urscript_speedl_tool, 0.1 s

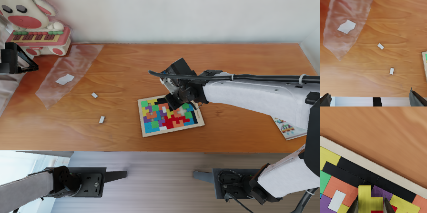R 52 522 272, -24 92 31, 79 -1 62, 29. L -358 254 223, 0 90 43, 100 -1 2, 92. Camera 558, 0 91 42, 100 0 0

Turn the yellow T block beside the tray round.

speedl(in_tool([-0.002, -0.008, 0.026, -0.11, 0.13, 0.47]), a=5) # right
rq_move(192) # right
speedl(in_tool([0.000, 0.000, 0.000, 0.00, 0.00, 0.00]), a=5) # left
rq_move(0) # left
